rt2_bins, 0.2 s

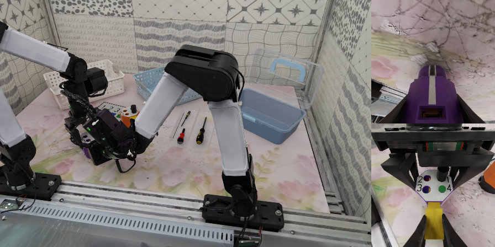R 121 120 69, 53 63 -56, 74 -67 -4, 23. L 166 171 55, -22 -19 -96, 74 -67 -3, 64. Camera -486 -237 638, 80 13 -59, 16 -99 0

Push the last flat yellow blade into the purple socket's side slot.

0 131 131 128 128 128 128 224 128 128 128 128 128 128 120
